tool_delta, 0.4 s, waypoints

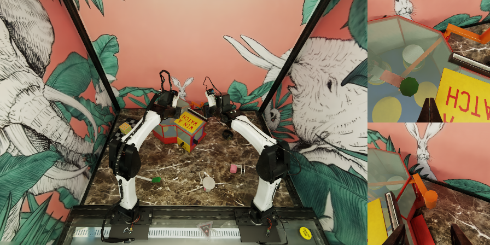R 141 618 643, -34 50 80, 92 0 39, 54. L -34 636 618, 34 69 64, 93 -13 -35, 0. Camera 874, 1 76 65, 100 -1 0

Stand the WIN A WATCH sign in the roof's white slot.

R500500500500500500501 L494499506501499499500
